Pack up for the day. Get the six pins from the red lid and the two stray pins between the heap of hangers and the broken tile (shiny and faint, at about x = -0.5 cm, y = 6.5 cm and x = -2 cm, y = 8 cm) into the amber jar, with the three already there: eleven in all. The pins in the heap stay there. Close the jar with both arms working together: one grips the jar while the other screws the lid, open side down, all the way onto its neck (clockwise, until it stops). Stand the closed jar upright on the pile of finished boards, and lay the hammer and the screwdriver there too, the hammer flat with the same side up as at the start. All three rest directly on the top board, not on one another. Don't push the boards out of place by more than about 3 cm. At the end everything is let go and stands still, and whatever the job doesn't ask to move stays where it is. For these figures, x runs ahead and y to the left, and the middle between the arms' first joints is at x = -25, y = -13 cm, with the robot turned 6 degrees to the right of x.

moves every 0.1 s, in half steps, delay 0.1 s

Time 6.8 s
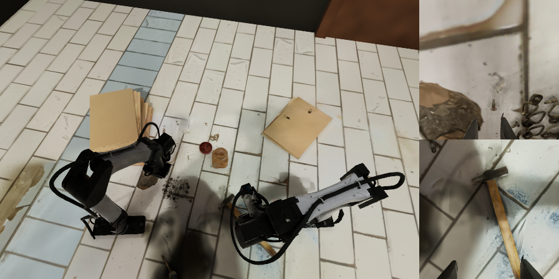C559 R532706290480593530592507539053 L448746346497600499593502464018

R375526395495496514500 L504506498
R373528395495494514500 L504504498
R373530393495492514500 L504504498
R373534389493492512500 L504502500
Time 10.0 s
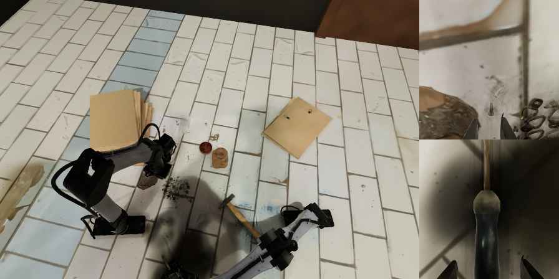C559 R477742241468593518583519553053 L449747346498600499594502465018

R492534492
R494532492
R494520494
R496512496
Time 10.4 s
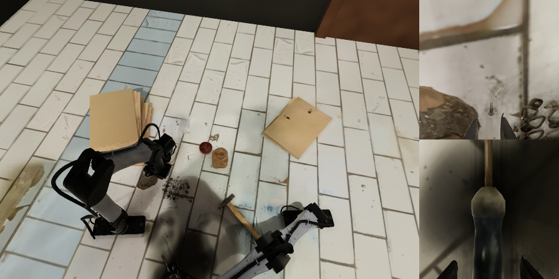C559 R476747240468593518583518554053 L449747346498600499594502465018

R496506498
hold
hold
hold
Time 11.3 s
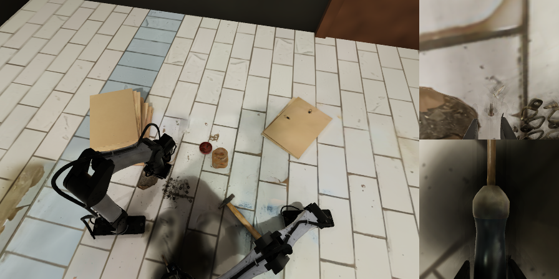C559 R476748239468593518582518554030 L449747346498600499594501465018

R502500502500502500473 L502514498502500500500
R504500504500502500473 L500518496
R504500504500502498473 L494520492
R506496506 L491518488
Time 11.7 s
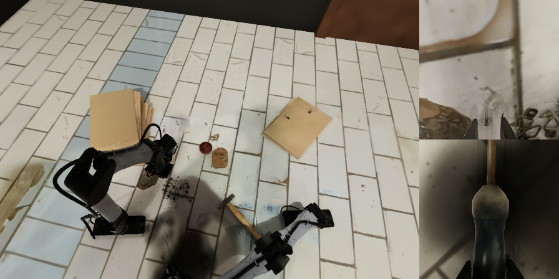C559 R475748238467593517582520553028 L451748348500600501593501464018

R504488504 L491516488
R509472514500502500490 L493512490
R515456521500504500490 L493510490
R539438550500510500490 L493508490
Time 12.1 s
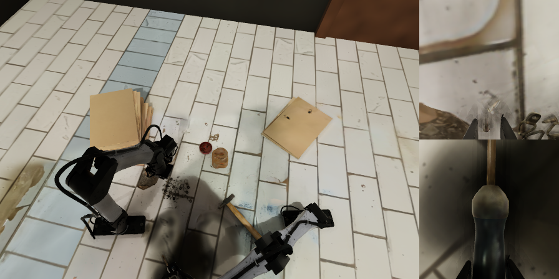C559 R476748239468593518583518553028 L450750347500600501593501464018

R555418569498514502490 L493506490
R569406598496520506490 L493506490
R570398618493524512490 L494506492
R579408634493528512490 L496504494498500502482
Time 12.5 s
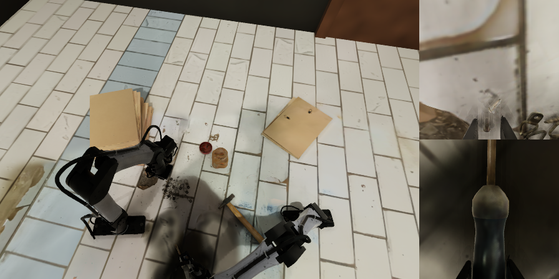C559 R488743250473594522586514549024 L450750347499600500594501465018

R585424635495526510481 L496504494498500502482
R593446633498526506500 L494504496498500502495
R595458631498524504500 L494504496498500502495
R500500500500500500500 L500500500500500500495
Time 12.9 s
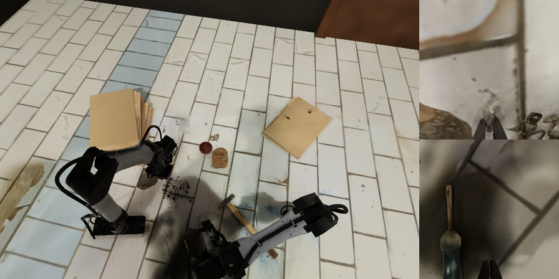C559 R503733272473593525592517536000 L450750347499600500594501465006

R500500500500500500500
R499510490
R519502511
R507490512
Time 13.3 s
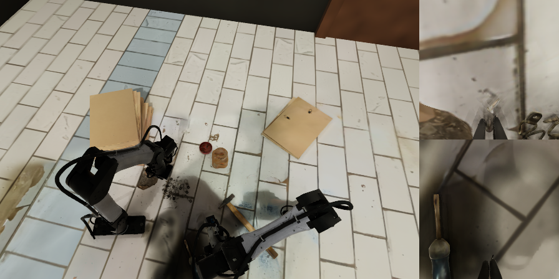C559 R504734273474593527592516536000 L450750347499600500594501465006

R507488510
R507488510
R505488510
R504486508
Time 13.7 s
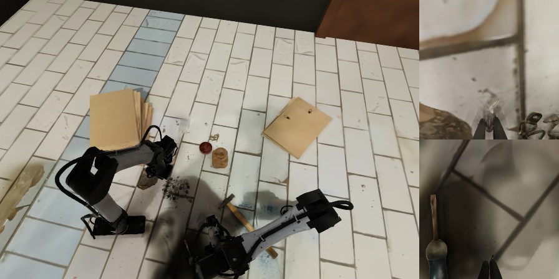C559 R505734274474593527592516535000 L450750347499600500594501465006

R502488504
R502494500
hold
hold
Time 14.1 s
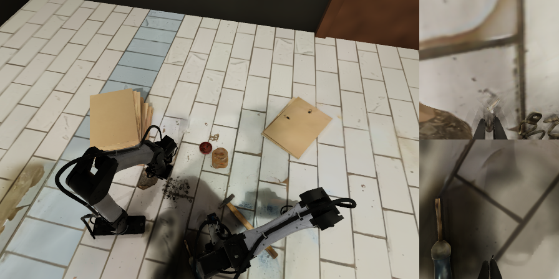C559 R505732274473593526592518535000 L450750347499600500594501465006

hold
R502502500498500498540 L500496500
R500500500500500500540 L500490500
R500492498500500500533 L506474508500504500495
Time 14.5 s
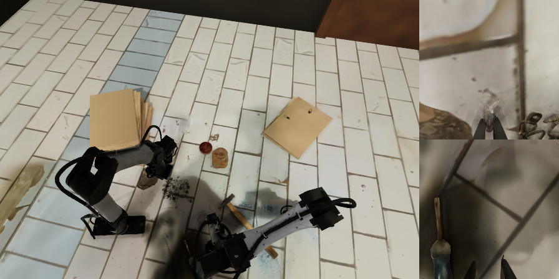C559 R505732274473593526592517534029 L450750347499600500594501465006

R500482496500500498513 L511460521502506498495
R491470476496498494514 L535442552504516496495
R472458451492496494509 L560428587508524494495
R447472407485492489500 L586434613508532492495
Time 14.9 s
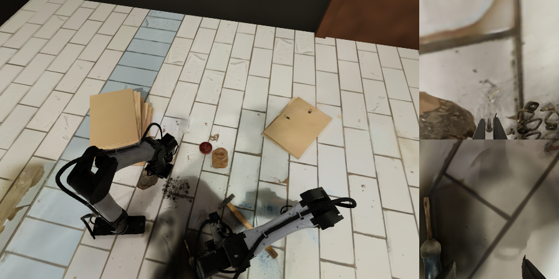C559 R506727274477594525593513534060 L452745350497600497592502461006

R444510381483490477500 L598444621508536494495
R449558371483490473500 L614456618506540494495
R452582379483492475500 L625460610506542494495
R464586412487494481500 L635468601508544492495
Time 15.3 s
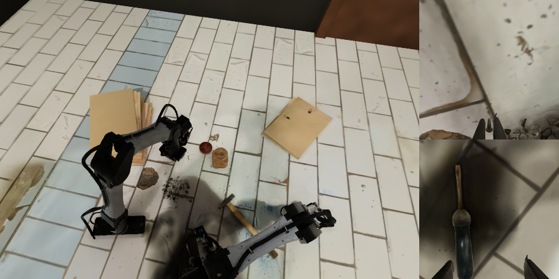C559 R499728260488597519593505537060 L466740365496600497585501448006

R473580439489496489500 L642474591508544492495
R484558461492498494500 L634490573506540492495
R487540471 L625504560506538492495
R485526475 L594516541504530494495
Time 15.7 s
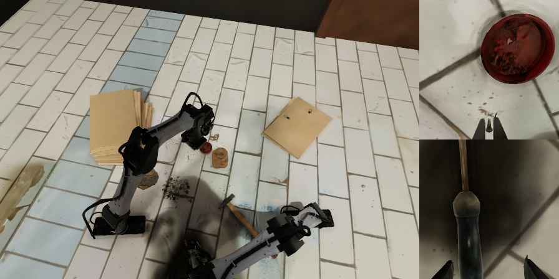C559 R496738253495599515593499538060 L489741379496600498571501430006

R487522479 L570522532506524494495
R489522479 L541512520504516494495
R491522482 L523502515504510494495
R491522482 L513490513504508494495
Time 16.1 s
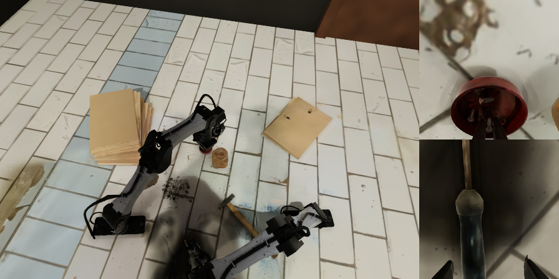C559 R496738253495599514593499538060 L496747381496600498565501424006

R491522482 L513484513506506494495
R495520484 L511482511504504494495
R499510488 L510484508504504494495
R496502492 L509484510504504494495
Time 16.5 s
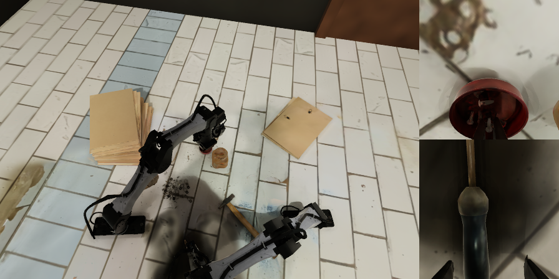C559 R495741251496599514592499538060 L496748381496600498564501424006

R496496498 L510484508504504494495
L510484508504504494495
L510484508504502496495
L510484508504500496495
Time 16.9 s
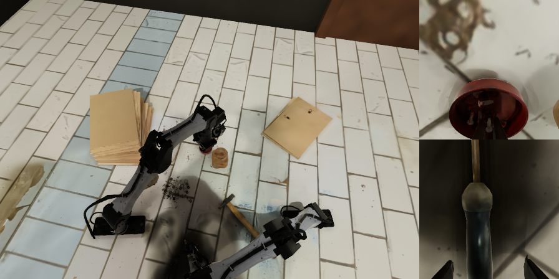C559 R494741250495599514592500539060 L497748382496600498563501423006

L506488506
hold
hold
hold
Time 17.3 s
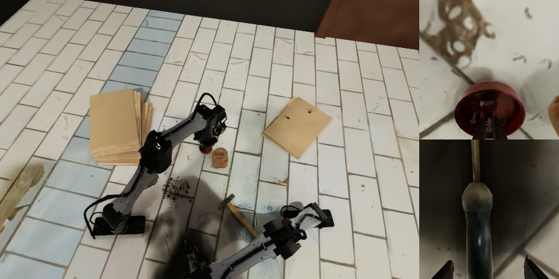C559 R494741250495599514592500539060 L498746383498600500563501422006

R500508500
R498512498
R496524496
R496534496
R494538494
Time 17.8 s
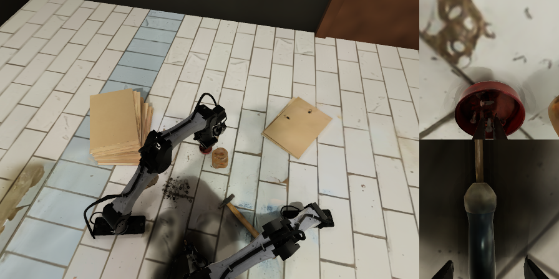C559 R493743250494599513592500539060 L498746383498600500563501422006

R496536496
R500526496
R502518498
R502510498
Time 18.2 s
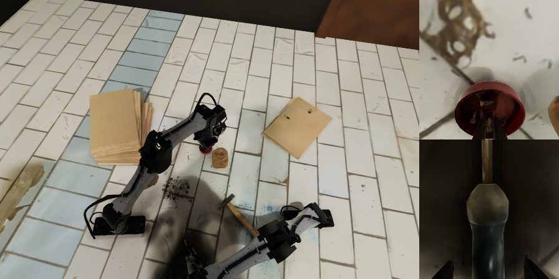C559 R492748249494599513592500539060 L498746383498600500563501422006

R504508498
R506506500
R504504500
R504504498
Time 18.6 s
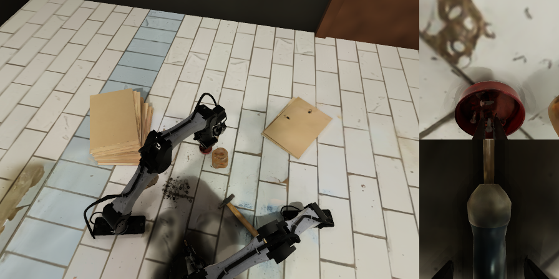C559 R492749249494599513592500539060 L498746383498600500563501422006

R504504500
R504504500
R504502500
R504502502
R504502502
R504502502
R504504502
R504502502
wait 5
R500498500500498502460 L500500500500500500514
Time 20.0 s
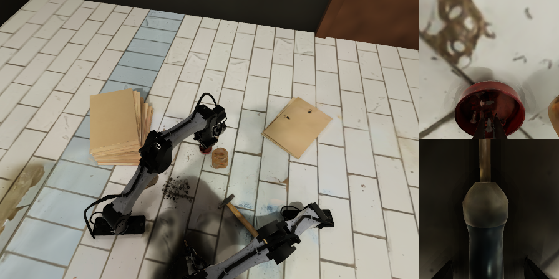C559 R493749249495599514592499539060 L498746383498600500563501423006

R500498500500500502460 L500498500500500500513
R502498502500500500462 L500490500500500500509
R504498502502500498473 L500482500
R502498502500500498473 L486462499
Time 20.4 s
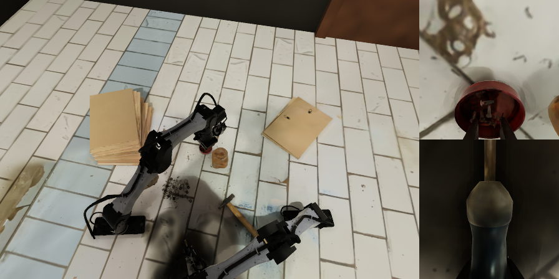C559 R492750249494599513592501539028 L497746382497600499563501423018

R500498500500500500473 L474442501
R500492500 L438428489504502496500
R500486502 L407418475504504496500
R509470512 L380432466506504494500
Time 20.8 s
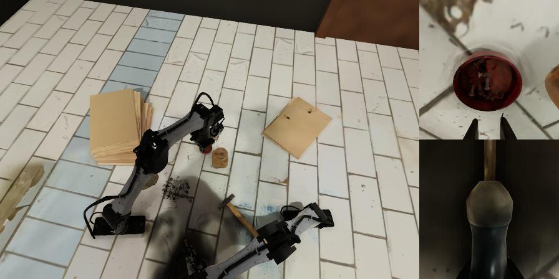C559 R492750249494599514592500539028 L492740378496600497563501422018

R515452523500504502490 L368452455504504494500
R533432552500510502490 L365478431502506498500
R544414572498514506490 L372492417500508500500
R555402603495520512490 L388510410500508500500
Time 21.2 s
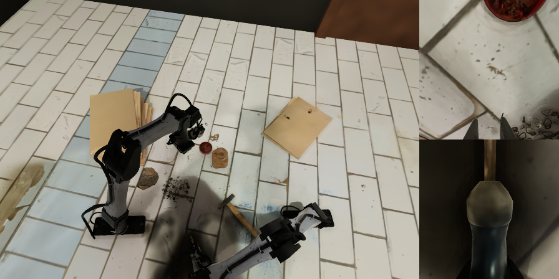C559 R502747255502598517592492537028 L468733366498600499563500423018

R558402623493524516490 L404522413502508500500
R567416634495526514490 L429544430502506500500
R573432634497524512490 L447558445
R577444634497522510490 L468562468
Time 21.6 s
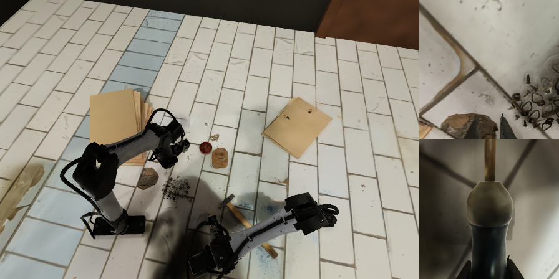C559 R516736276501599516597495524028 L456739353499600501561501421018

R579450636497520510490 L477558483
R579454636497518510490 L488540497
R581458634499516510490 L488530499
R581464634499514510490 L490522499
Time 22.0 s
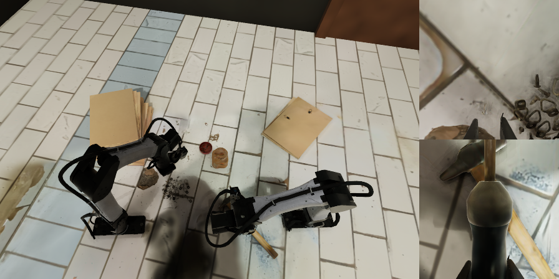C559 R530731297503599515599496510028 L454745351500600501561501421018

R581470634500512508490 L488518499
R583474636502510508490 L488516499
R583476634502508506490 L488516497
R585480635502506506490 L488516497
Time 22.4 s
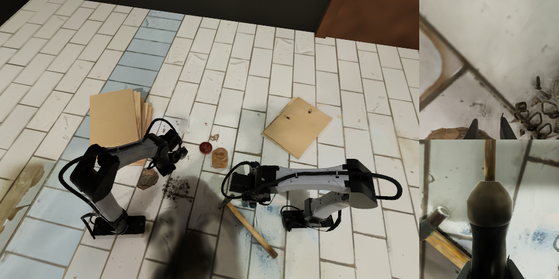C559 R546728320504599515600497494028 L454745351500600502561501421018

R585482637502504506490 L488516499
R589486637502502504490 L492514500
R589488637502500504490 L494508500
R587490637502500504490 L496504500
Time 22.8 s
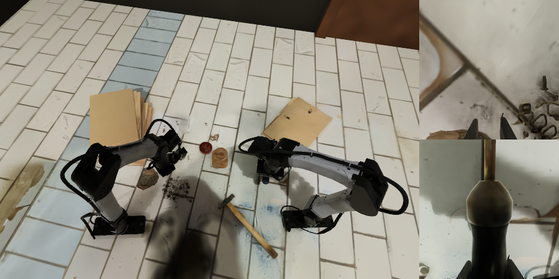C559 R563727343505599514598498479028 L453747351499600500561501421018

R585492641502500502490
R580490650506500504490
R580486658510500507490
R582490660510502505490
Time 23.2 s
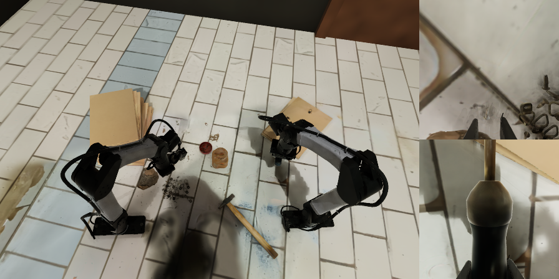C559 R580729364507599511595497469028 L453747351499600500560501420018

R584492660508504504490
R586498661510508505490
R590500663510510505490
R590508659512510503490
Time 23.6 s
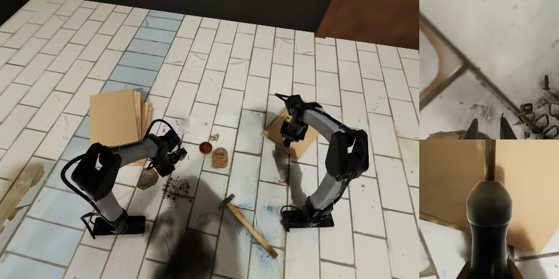C559 R597733390507599510591497460028 L453747351499600500560501420018

R590514655510510503490
R577522630508510502490
R566528618510510503490
R544524584508506502490
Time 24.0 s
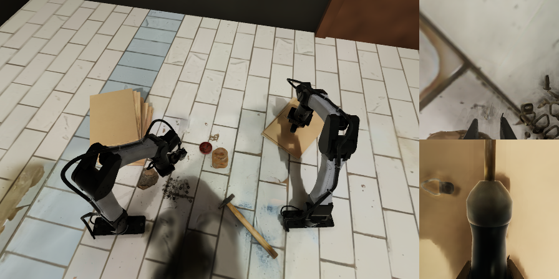C559 R610740411508599510588498452028 L453747351499600500560501420018

R529520566508502502490
R518508545508500502490
R512498537508500502490
R512490531510500503490
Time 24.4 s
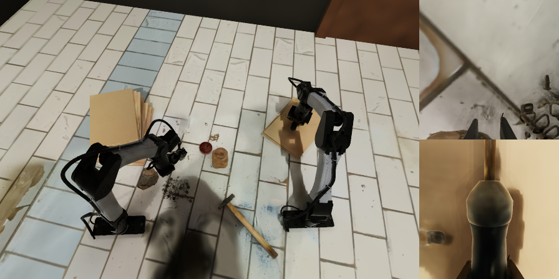C559 R612745415508599509587497450028 L453747351499600500560501420018

R513486529510500503490
R513486527508500502490
R513486527510500503490
R513486527510500503490
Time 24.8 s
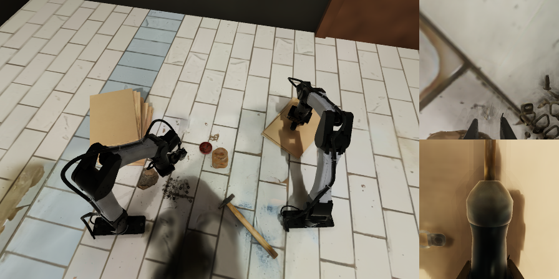C559 R612745416508599509587498450028 L453747351499600500560501420018

R509488522508498500490
R505492516
R499496510
hold
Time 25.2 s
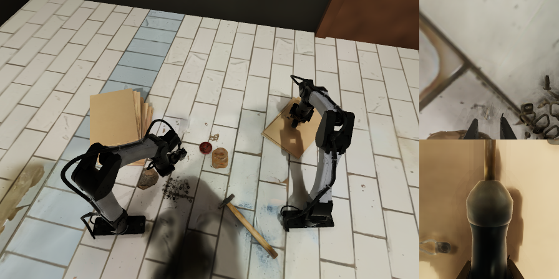C559 R614744419508599513587500450028 L453747351499600500560501420018

hold
hold
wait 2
R500504500 L500502500500498500500
R500508500 L498504500500496500500
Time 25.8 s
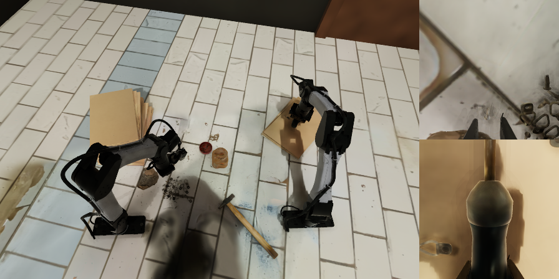C559 R614744419508599514587500451028 L453747351499600500560501420018

R500508498498500500519 L496508500500492500500
R498508494496500500519 L492512500500488500500
R498496494498500500515 L494514498500488500500
R498486492 L496514498498490500500
